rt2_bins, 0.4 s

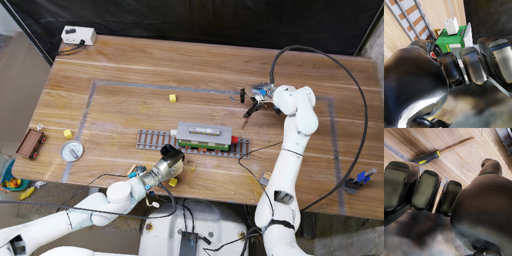R 619 -150 124, -17 39 -91, -98 -12 13, 57, tips 30 -125 247, 32 -195 248, 32 -137 144, 51 -142 133, 63 -144 118. L 442 114 67, 81 18 -56, 40 -87 30, 0, tips -34 161 227, -36 167 228, -17 148 143, 1 156 132, 19 161 122. Camera 32 1 1135, 43 4 -90, 9 -100 0

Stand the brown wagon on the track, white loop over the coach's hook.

0 115 72 166 97 88 169 93 128 128 128 128 128 128 128 128 128 128 128 128 128 128 128 131 214 134 81 144 212 255 128 128 128 128 128 128 128 128 128 128 128 128 128 128 128
